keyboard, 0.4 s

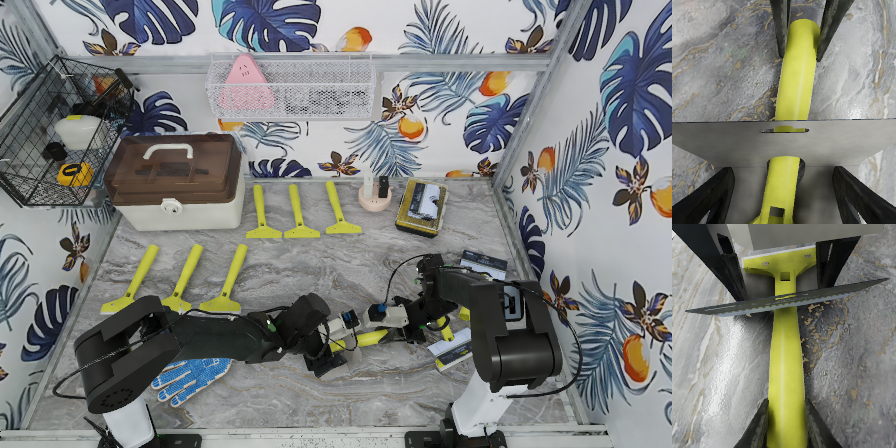R 108 858 360, -66 74 -12, -18 0 98, 27. L 2 866 339, 57 79 22, 35 0 -94, 77. Camera 883, 0 78 63, 100 0 0

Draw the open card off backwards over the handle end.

R> a12 s2 x27 L> d2 r6 i1 e6 l6
